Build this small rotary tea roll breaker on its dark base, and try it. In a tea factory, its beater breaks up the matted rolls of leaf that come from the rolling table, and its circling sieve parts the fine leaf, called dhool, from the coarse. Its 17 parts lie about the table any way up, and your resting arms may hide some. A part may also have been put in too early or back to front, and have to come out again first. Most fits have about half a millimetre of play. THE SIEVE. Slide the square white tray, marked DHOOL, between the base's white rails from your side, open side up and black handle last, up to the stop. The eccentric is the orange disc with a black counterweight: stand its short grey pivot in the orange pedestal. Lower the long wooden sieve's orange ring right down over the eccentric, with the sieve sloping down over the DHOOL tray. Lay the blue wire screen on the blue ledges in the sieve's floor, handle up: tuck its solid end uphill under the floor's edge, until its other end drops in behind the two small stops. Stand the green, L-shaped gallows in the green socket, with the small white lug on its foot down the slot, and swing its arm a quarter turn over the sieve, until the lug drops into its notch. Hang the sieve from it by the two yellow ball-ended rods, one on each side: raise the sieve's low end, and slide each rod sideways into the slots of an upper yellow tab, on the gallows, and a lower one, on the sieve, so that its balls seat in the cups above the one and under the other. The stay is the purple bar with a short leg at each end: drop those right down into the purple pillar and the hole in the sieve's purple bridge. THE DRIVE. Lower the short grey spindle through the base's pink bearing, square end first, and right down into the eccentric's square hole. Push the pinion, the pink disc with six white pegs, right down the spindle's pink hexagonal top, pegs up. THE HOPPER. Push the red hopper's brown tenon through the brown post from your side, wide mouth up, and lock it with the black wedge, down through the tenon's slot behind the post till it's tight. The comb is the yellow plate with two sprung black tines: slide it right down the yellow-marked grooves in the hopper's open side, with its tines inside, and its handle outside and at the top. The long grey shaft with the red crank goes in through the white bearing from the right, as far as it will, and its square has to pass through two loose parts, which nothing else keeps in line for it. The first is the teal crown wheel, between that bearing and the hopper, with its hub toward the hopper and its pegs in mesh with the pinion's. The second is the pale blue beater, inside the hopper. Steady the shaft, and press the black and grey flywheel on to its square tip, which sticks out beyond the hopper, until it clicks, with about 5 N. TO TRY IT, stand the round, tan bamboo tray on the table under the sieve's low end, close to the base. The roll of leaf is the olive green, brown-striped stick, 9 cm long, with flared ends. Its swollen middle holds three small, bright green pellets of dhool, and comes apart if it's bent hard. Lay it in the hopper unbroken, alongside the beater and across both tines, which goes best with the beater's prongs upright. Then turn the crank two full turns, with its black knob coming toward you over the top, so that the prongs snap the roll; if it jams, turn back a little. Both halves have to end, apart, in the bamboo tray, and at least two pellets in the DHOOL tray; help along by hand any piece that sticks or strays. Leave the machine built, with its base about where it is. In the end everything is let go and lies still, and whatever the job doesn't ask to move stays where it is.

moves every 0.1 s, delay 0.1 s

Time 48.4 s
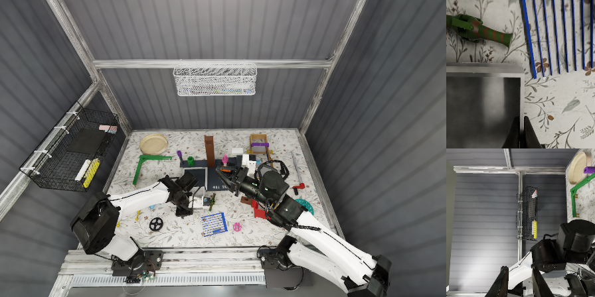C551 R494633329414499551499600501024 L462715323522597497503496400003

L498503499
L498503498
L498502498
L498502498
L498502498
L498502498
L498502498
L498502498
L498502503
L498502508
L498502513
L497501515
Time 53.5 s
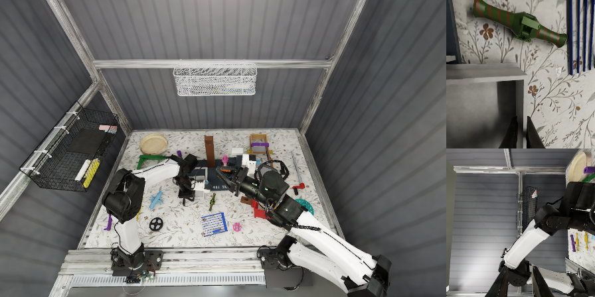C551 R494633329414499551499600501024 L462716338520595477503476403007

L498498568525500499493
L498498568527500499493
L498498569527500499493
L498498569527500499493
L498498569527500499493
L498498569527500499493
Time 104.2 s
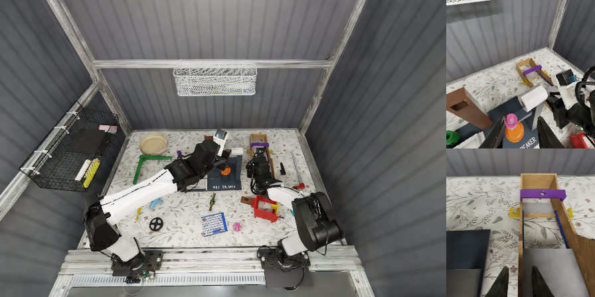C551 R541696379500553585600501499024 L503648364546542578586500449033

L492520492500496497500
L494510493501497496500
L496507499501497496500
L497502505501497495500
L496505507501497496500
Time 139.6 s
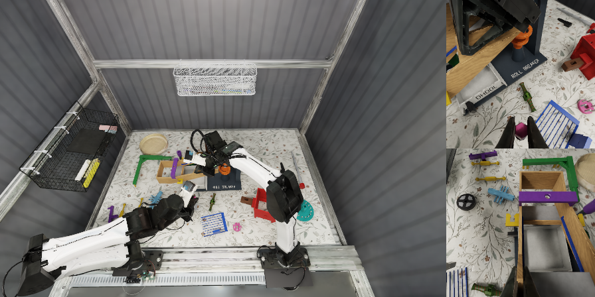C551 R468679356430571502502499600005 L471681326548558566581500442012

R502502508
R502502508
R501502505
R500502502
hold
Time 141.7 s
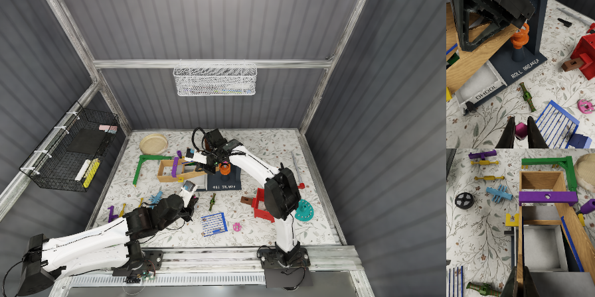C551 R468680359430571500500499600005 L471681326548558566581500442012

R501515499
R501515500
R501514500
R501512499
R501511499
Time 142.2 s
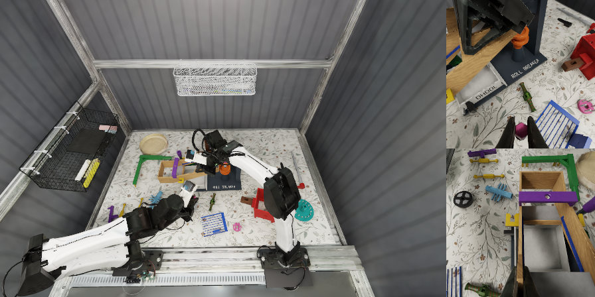C551 R468681358430571500499500600005 L471681326548558566581500442012

R501511499
R501511499
R501511499
R501511499
R501511500
R501511500
R501511500
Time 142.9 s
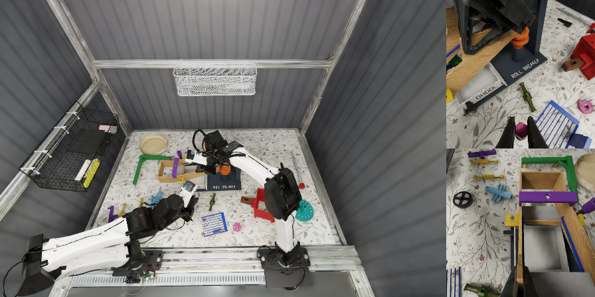C551 R468681358429571501500498600005 L471681326548558566581500442012

R501511500
R501511500
R501511500
R501509500498500498497
R501507501497501498497
R502505501497501497497
R502503502497501497497
R502504501496501497497
R502506501496501497497
R502505501497501497497
R502505501497501497497
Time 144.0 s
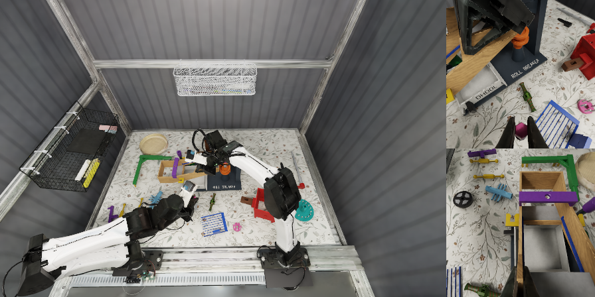C551 R468681358429571500499499600005 L471681326548558566581500442012

R502506500496501497497
R502508500496501497497
R502509499497500498497
R502511498498500499497
R502510498
R502511498
R502510498
R502510498
R502510498
R502510498
R502510498
R502510498
R502510498
R502510498
R502510498
R502510498
R502510498
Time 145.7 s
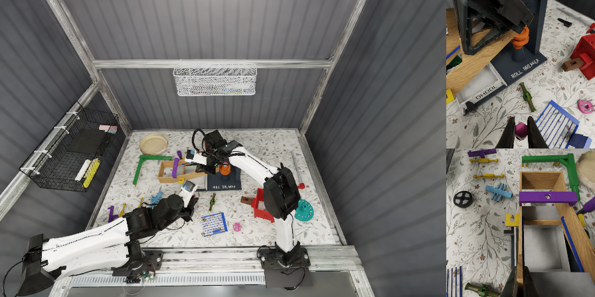C551 R468682358430571500499500600005 L471681326548558566581500442012

R502510499
R502511498
R501508499
R501505499
R501503499498500499497
R500500500
R500497500
R499495500499500500497
R501496500
R502498499
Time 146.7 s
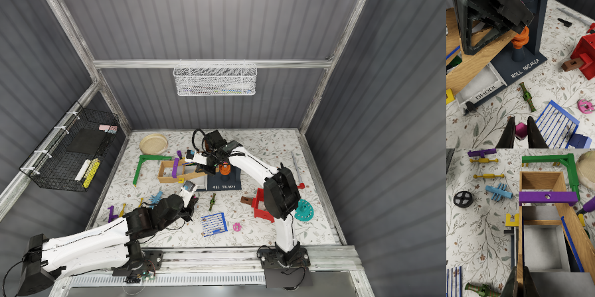C551 R468682359430571500499500600005 L471681326548558566581500442012

R502498499
R502498499
R502498499
R502498499
R502498499
R501498498
R500498498
R500498498
R500498498
R500498498
R500498498
R500498498
R500498498
R500498499
R500498499
R501497498
R502497498
R502497498
R502497498
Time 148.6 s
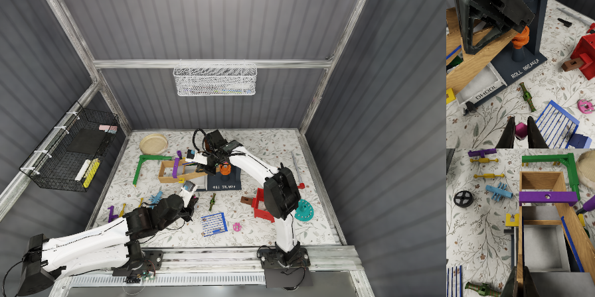C551 R469682359430571499499500600005 L471681326548558566581500442012

R502497498
R502497498
R502497498
R501497498
R501497499
R500495501
R500494502
R500494502
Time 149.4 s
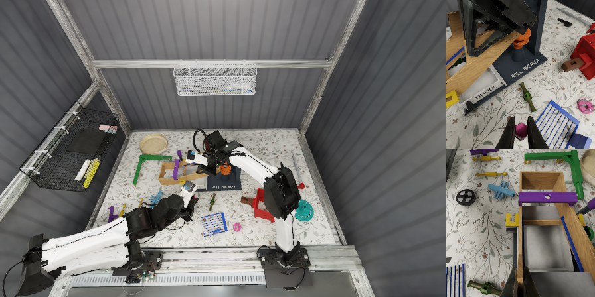C551 R469682358430572498499502600005 L471681326548558566581500442012

R500494502
R499495502
R499496502
R499498502
R499499502
R499500502
R500502502
R500503502
R501504502
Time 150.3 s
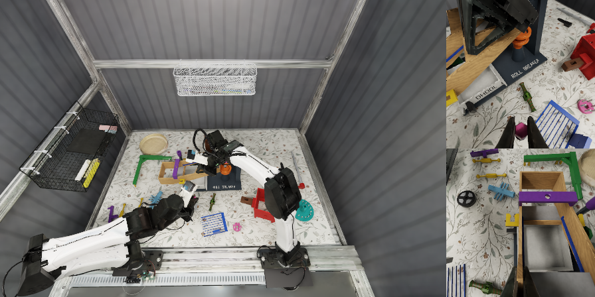C551 R469681357430571498499502600005 L471681326548558566581500442012

R500505502
R500507502500500499497
R500508502
R499509502
R499509502
R499509502
R499509501
R500509502
R500509502
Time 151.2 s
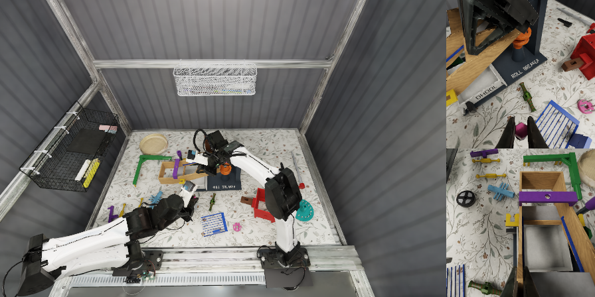C551 R469682358430571499499501600005 L471681326548558566581500442012

R500508501
R500508501
R500508501
R500507501
R500507501
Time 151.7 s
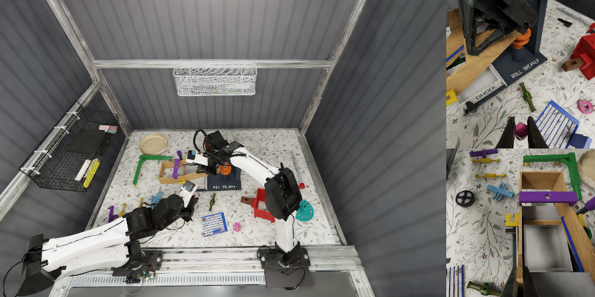C551 R469682358429571499499501600005 L471681326548558566581500442012

R500506501
R500504500
hold
hold
hold
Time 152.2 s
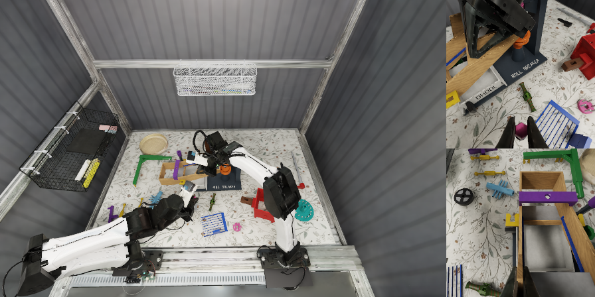C551 R469684358430572499499501600005 L471681326548558566581500442012

R500501500
R500503500
R500505501501501499497
R499507501
R499505501501501498514
R500503501500501499512
R500502501500501499509
R501504499
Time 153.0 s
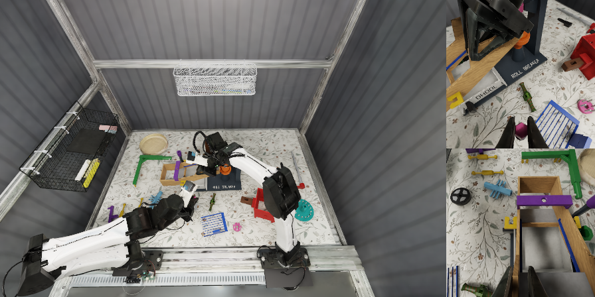C551 R468684359429571500500499600016 L471681326548558566581500442012

R502505498498501497500
R503505497498500497500
R503505497498500497500
R503505497498500497500
R502505498498501497500
R501504499
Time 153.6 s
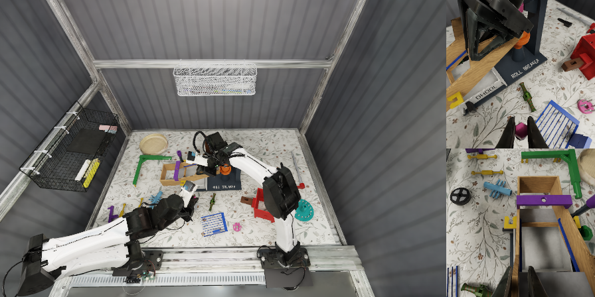C551 R469685359430572500500500600016 L471681326548558566581500442012

R500503500
R499502499
R499502499
R499502499
hold
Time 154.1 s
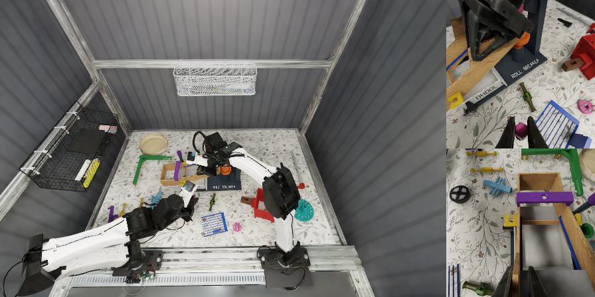C551 R469685359431573500500500600016 L471681326548558566581500442012

hold
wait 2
R505490500
R511480500
R517468499
R523459499
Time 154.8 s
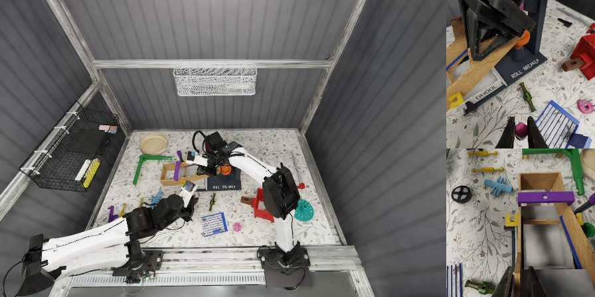C551 R470684358432573499500502600016 L471681326548558566581500442012

R526451497501502503500
R526444494501504506500
R521447492501504507500
R524438490498509511500 L506486500501498500490
R528433488495514514500 L513472501501496499490
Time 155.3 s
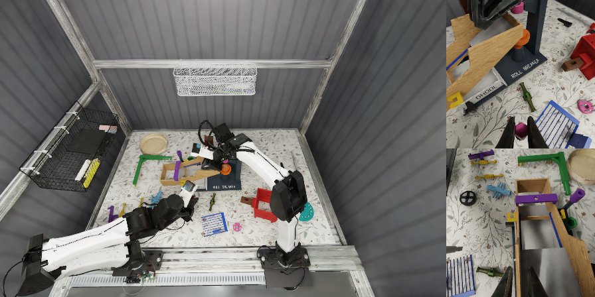C551 R477669359430572503506501600016 L471681326548558567581501442012

R538433484493517516500 L523455511502494499490
R544435481492518518500 L528447523503491498490
R543455479491516516500 L524455530503490499490
R538472482491514515500 L519467530502491501490
R533484484492512514500 L515475529501493502490
